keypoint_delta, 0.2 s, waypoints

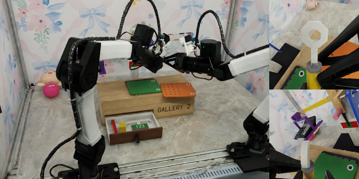R 134 438 1027, -84 10 53, 49 55 67, 29. L 98 452 1022, 49 55 68, 69 24 -69, 14. Camera 701, 0 49 87, 100 0 0

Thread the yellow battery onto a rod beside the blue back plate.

R496491503502494505497488500 L501500500492497508512503488
